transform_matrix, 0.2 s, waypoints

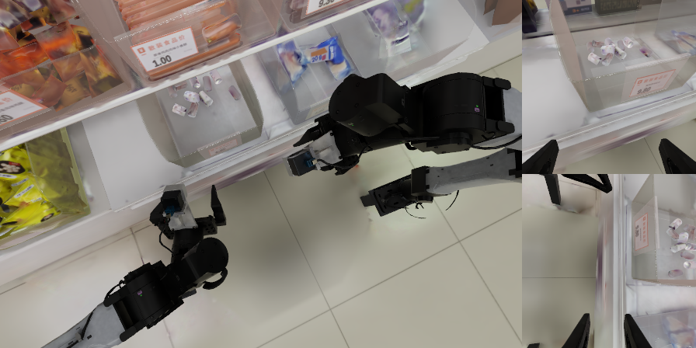R 170 -75 161, 23 54 -81, 95 5 31, 32. L 188 171 88, 88 -23 -42, -25 -97 -1, 94. Camera 69 53 625, 19 -7 -98, -37 -93 0
right matrix: -0.205 0.950 0.233 0.170 0.839 0.048 0.542 -0.075 0.504 0.307 -0.807 0.161; gripper: 0.032
left matrix: 0.405 -0.251 0.879 0.188 -0.111 -0.968 -0.226 0.171 0.908 -0.006 -0.419 0.088; gripper: 0.094

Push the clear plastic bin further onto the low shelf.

done
